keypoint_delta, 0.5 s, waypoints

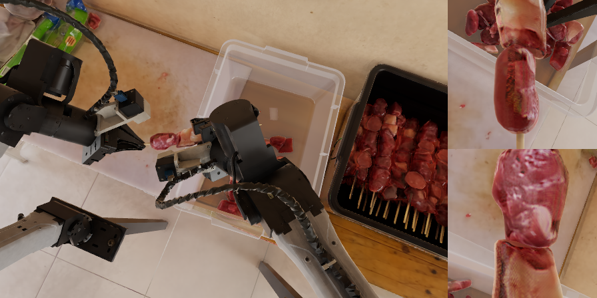R -47 530 158, -53 69 49, -15 -64 75, 58. L -161 523 140, 67 73 -9, 17 -27 -95, 3. Camera 742, 0 97 24, 100 0 0

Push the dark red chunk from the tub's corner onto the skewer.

R494502503492485514497507485 L500500500500501505501498496
